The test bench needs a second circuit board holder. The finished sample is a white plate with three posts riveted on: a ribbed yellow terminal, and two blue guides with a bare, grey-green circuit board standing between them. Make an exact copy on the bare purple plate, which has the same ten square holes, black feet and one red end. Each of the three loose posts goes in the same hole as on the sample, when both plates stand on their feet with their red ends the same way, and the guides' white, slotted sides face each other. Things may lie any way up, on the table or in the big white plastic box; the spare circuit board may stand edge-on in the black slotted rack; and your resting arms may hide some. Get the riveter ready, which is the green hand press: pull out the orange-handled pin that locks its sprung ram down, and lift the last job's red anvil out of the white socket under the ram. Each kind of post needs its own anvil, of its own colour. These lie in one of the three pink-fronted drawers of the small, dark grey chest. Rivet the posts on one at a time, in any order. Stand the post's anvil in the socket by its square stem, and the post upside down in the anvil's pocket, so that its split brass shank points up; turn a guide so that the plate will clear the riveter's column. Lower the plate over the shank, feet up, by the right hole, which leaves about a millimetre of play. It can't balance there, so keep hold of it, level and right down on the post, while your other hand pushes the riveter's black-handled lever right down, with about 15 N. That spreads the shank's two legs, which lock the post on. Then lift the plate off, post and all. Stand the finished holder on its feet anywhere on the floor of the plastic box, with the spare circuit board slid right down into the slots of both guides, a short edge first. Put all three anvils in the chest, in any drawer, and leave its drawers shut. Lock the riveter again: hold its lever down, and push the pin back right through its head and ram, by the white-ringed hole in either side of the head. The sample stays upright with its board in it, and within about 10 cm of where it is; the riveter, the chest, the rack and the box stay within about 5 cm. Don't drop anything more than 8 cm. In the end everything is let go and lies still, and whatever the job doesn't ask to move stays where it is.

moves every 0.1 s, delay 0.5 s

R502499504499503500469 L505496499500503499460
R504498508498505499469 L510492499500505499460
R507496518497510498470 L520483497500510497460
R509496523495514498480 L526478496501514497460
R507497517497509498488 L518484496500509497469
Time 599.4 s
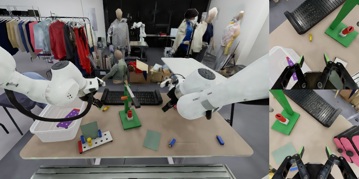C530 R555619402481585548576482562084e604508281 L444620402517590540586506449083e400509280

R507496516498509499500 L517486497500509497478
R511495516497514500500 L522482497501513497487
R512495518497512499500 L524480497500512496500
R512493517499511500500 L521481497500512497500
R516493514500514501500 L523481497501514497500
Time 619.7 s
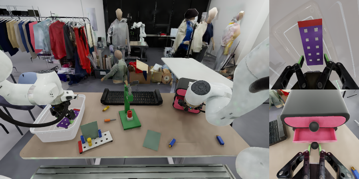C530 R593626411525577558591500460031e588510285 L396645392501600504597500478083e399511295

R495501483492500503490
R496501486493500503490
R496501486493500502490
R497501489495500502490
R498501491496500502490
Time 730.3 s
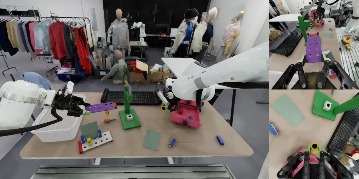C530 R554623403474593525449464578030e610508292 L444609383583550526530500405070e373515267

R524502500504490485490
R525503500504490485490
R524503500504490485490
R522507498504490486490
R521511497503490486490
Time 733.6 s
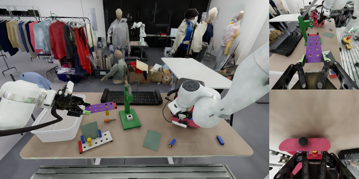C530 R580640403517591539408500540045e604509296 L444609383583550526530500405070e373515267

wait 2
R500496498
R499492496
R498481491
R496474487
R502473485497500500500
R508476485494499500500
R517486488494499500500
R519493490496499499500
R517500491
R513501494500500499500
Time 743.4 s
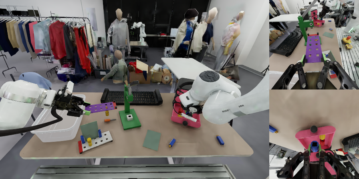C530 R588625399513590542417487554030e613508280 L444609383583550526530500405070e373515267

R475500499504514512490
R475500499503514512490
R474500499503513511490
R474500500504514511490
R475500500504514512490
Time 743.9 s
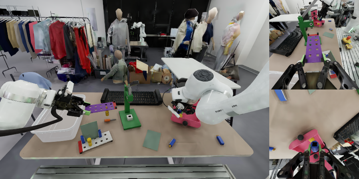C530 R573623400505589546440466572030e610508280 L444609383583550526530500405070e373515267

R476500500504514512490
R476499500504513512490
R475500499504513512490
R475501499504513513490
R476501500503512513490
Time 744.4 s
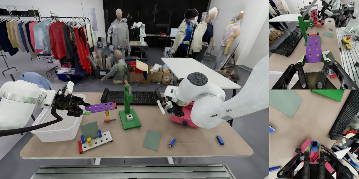C530 R559623399498586551470450582030e606508282 L444609383583550526530500405070e373515267

R476501500503512514490
R476502500503512514490
R476502500504511514490
R475501500504512514490
R475500500504513515490
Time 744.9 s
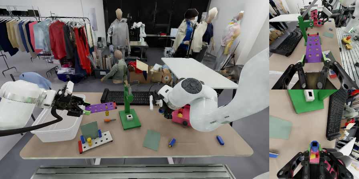C530 R546623398491581558504442581030e600508284 L444609383583550526530500405070e373515267

R473501499504513515490
R473501499504513515490
R473501500503512515490
R475501499503511515490
R477502499503511515490
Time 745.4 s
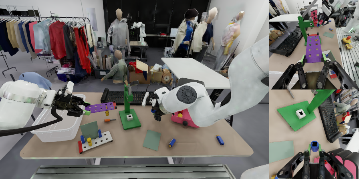C530 R534624397484575565536443574030e595509289 L444609383583550526530500405070e373515267

R477503498504510515490
R477505497504509515490
R479505497504509516490
R480506498503509517490
R479505497504508517490
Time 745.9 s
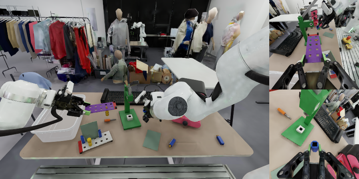C530 R521624396480566572567455560030e593509294 L444609383583550526530500405070e373515267

R481505497504507515490
R484504497503507513490
R488503498502505510490
R490502499502504508490
R492502499501504507490
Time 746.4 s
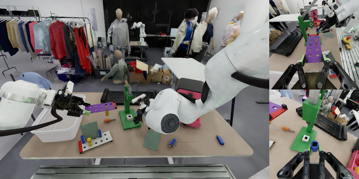C530 R510627394475554580586476544030e590511298 L444609383583550526530500405070e373515267

R492502499501503506490
R493502499501503505490
R494502500502502504490
R494502499502502504490
R494501499501503505490
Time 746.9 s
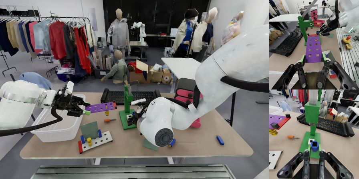C530 R503628393473546584593491535030e588512302 L444609383583550526530500405070e373515267

R496500500500502503490
hold
hold
hold
hold
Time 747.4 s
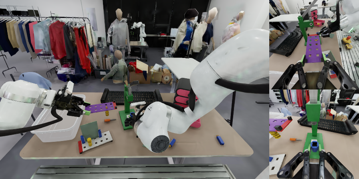C530 R500629392473542586595499530030e586513305 L444609383583550526530500405070e373515267

hold
hold
hold
R499500503
R498500505
R498501505
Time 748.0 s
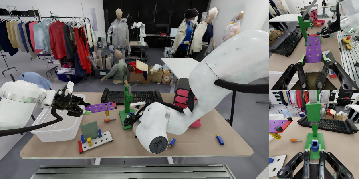C530 R499629392473542587595500530030e586513305 L444609383583550526530500405070e373515267

R498501505
R498500506
R497500508
R497501508
R497501507
R497501507
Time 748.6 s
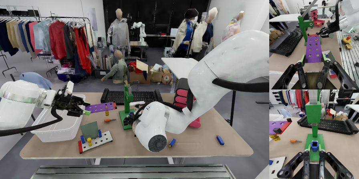C530 R499629394473542587596500530030e586514307 L444609383583550526530500405070e373515267

R498501507
R498501508
R497500507
R497500507
R497500507
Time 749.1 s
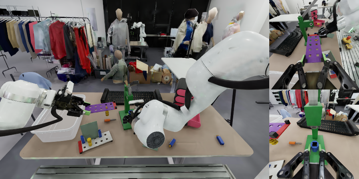C530 R498629398473542587596500530030e585515310 L444609383583550526530500405070e373515267

R497501507
R497501506
R498502504
R500503502
R500505500
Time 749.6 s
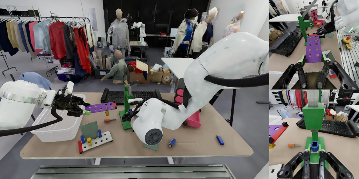C530 R497629401473542587596500529030e585516312 L444609383583550526530500405070e373515267

R500507500
R500506500
R499506500
R499507500e502504509
R499508500e502504509
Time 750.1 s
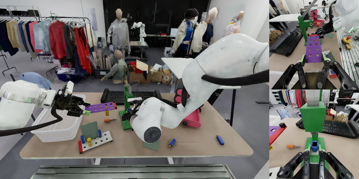C530 R496630403473543586595500530030e584517314 L444609383583550526530500405070e373515267

R500507500
R500503499
hold
hold
hold
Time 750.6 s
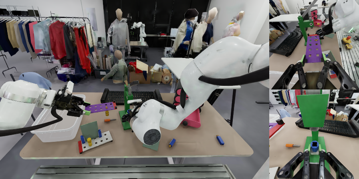C530 R496634403473543586596500530030e584518317 L444609383583550526530500405070e373515267

hold
R500501500500499500514
R500501500500499500514
R500501500499500500514
R500500500500500500508
hold
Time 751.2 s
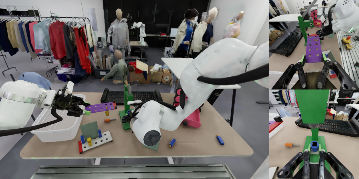C530 R496634403473542587595500530030e584519318 L444609383583550526530500405070e373515267

hold
hold
hold
hold
hold
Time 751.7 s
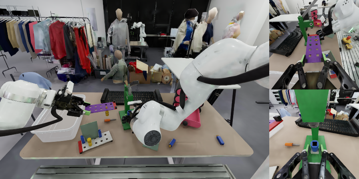C530 R496635403472542586595500530044e584519318 L444609383583550526530500405070e373515267

hold
R501498496
R502496492
R506490482
R508487475
R511486472499500498500
R512488473498499496500
R513492478497496492500
R515495482496493488500
R516499486494492486500
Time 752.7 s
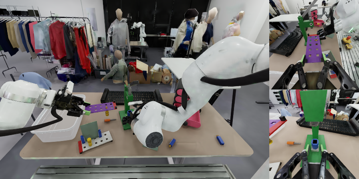C530 R498632397472542586595500531044e585516312 L444609383583550526530500405070e373515267

R516499487494492485500
R516499486494492484500
R516499485495492484500
R516499486495492484500
R516500487495491484500
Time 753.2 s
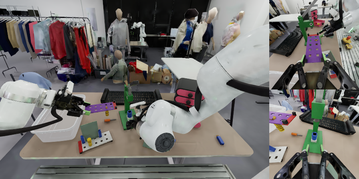C530 R504629386472552581590486540044e589511297 L444609383583550526530500405070e373515267

R515500487495490485500
R515500488495489485500
R515500488496490485500
R515500488496490485500
R514500487496489486500
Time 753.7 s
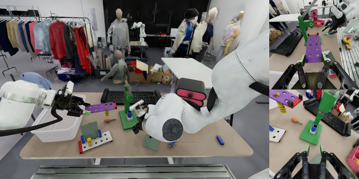C530 R512629378478567571575465556044e592509287 L444609383583550526530500405070e373515267

R514500487495489486500
R514500488495489486500
R514500488496489485500
R514500489496488486500
R513500489496488487500
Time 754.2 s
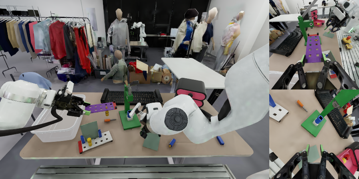C530 R520630372484577562550452572044e594509278 L444609383583550526530500405070e373515267

R514500490495488487500
R514501489496488487500
R513501489496488487500
R513501490496488487500
R513500490495488486500
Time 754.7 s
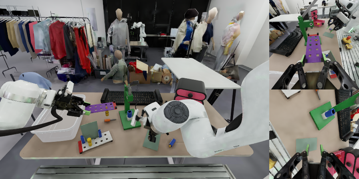C530 R527631367493584553518449584044e601508273 L444609383583550526530500405070e373515267

R513500490495488487500
R512500490496488487500
R512501491496488487500
R512501491496488486500
R511501492496488486500
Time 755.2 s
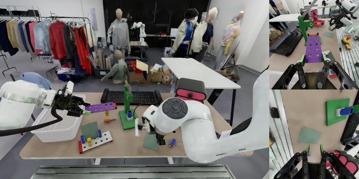C530 R535632361504588547485454588044e607508272 L444609383583550526530500405070e373515267

R510500492496489486500
R511501492496489487500
R510502492496489487500
R509502493497490489500
R505501495498493492500
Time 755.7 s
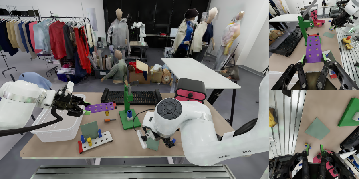C530 R542633357517589543455469583044e609508272 L444609383583550526530500405070e373515267

R504501497498494494500
R505501497498494493500
R505501496498494493500
R503500496499496495500
R502500497499497496500
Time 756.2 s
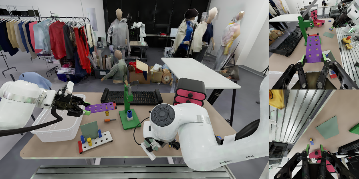C530 R548634353529586542435485575044e610508273 L444609383583550526530500405070e373515267

R502501497499496495500
R501501498499497497500
hold
hold
hold
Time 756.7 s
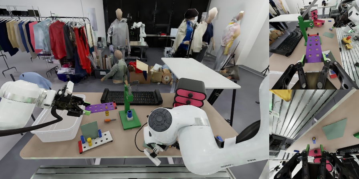C530 R551634352534584543427495569044e609508273 L444609383583550526530500405070e373515267

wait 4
R502506503500500500489
R505511506499500500489
R507516509499501499491
R506515509
R503511507
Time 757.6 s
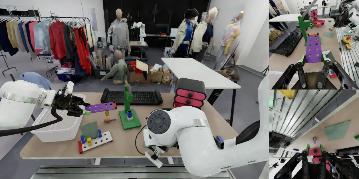C530 R551634351535583543426497567044e608508274 L444609383583550526530500405070e373515267

R503509505
R502505503
R502505502
R502505503
R503507504
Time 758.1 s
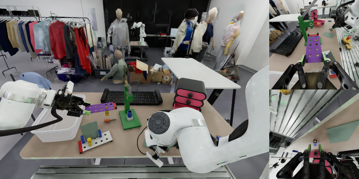C530 R553640354536583541426499567032e605508278 L444609383583550526530500405070e373515267

R503508504
R502507503500500499500
R501504502
R500502501
hold
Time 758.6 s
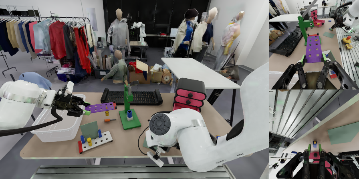C530 R555643356536583542426499567032e603508280 L444609383583550526530500405070e373515267

hold
hold
R501500501500500500468
R500500501500500500468
R500500500500500500470
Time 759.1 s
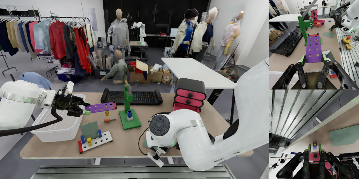C530 R555644356537583541426499567032e602508282 L444609383583550526530500405070e373515267

R499500500500500500479
R500500500500500500485
R500500500500500500485
R500500500500500500485
hold
hold
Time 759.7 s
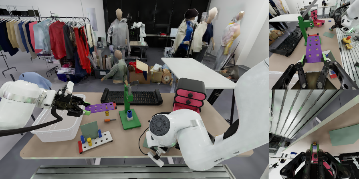C530 R556644357537583541426499567016e602508281 L444609383583550526530500405070e373515267

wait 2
R500494500
R500489500
R499476500500501501490
R498469499
R494472502501504505490
R491480504502507509490
R487491507502509512490
R484494508503511513490
R483496509503512514490
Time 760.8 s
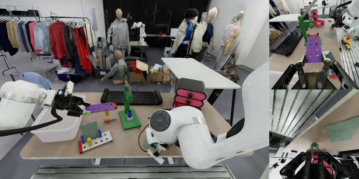C530 R555636357536583542427498568016e605508277 L444609383583550526530500405070e373515267

R483497509503511514490
R483497509503511514490
R483497509503512514490
R483497509503512514490
R484497509503512514490
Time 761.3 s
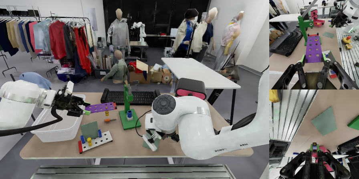C530 R547630361525588541443479579016e610508273 L444609383583550526530500405070e373515267

R485497509503513514490
R484497509503513513490
R484497509503512513490
R483497509503512513490
R485496510503513513490
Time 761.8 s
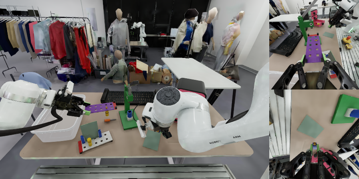C530 R538628366510590542470462588016e609508275 L444609383583550526530500405070e373515267

R484496510503513513490
R484497509503512513490
R485497509503512514490
R485497509503512514490
R485496510503512513490
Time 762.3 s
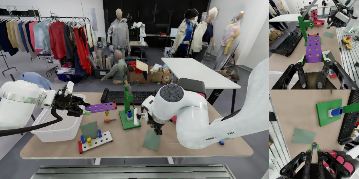C530 R530626371499589546503454589016e606508276 L444609383583550526530500405070e373515267

R485497509502513513490
R484496510502513514490
R484497510503512514490
R485497510503512513490
R485496510504512513490
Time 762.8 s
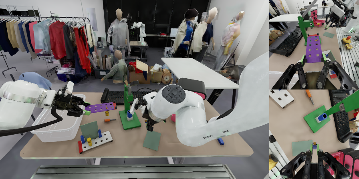C530 R522624376488584552535455582016e602508279 L444609383583550526530500405070e373515267

R485495510504512514490
R485496510505512515490
R486497510505511514490
R485496510505511514490
R485495510505512514490
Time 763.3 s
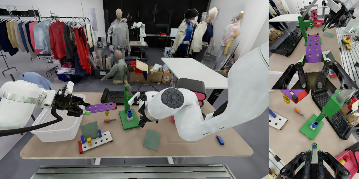C530 R514621381480578560564464568016e596508283 L444609383583550526530500405070e373515267

R486496509505511514490
R487497507504509512490
R491498505503507509490
R493498506502506507490
R493497504503505506490
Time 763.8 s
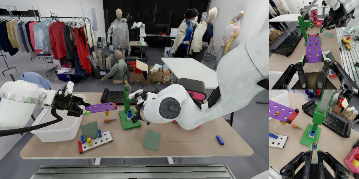C530 R507619386475567570585480549016e593509288 L444609383583550526530500405070e373515267

R493498504503505506490
R494498504502505506490
R494498504502504505490
R495498504502503505490
R496499501501502503490
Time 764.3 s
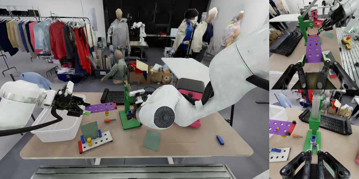C530 R503618389475559577593493536016e591509291 L444609383583550526530500405070e373515267

R498499500
hold
hold
hold
R499500503
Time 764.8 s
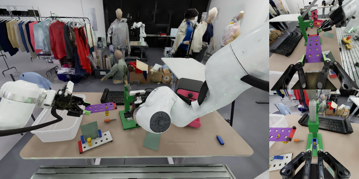C530 R500617390475555580596501529016e590510293 L444609383583550526530500405070e373515267

R498500506
R498501506
R498501506
R498500507
R497500508
R497501508
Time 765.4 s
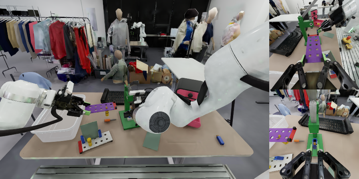C530 R500617391475554580596500529016e590510294 L444609383583550526530500405070e373515267

R498501507500500501490
R498500507
R498501508
R497501508
R497501508
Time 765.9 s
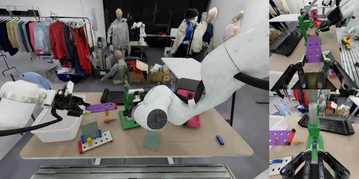C530 R499617394475555580596501529016e589511297 L444609383583550526530500405070e373515267

R497500507501501500490
R497500507
R497501507
R497501506
R499502504
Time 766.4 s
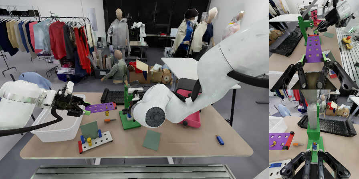C530 R497618398475554580596501529016e589511301 L444609383583550526530500405070e373515267

R500503502
R500505501
R500507500
R500506500
R499505500
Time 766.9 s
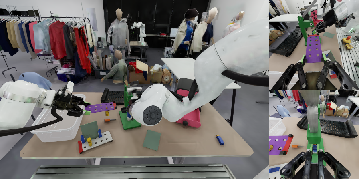C530 R496618401476554581596501528016e588512304 L444609383583550526530500405070e373515267

R499506500
R499506500
R500506501
R500505501
R500506500
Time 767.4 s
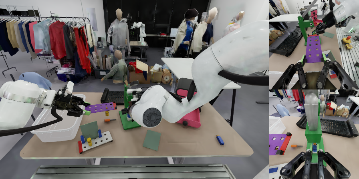C530 R497621401476554581596501528016e588513306 L444609383583550526530500405070e373515267

R499505500
R499503500
R499502500
hold
hold
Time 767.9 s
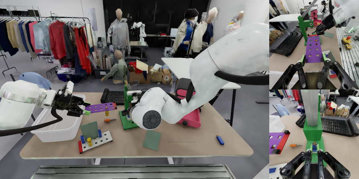C530 R497624401476554581596501528016e587514308 L444609383583550526530500405070e373515267

hold
R500501500499500501515
R500501500499500501515
R500501500500499500515
R500500501500500500508
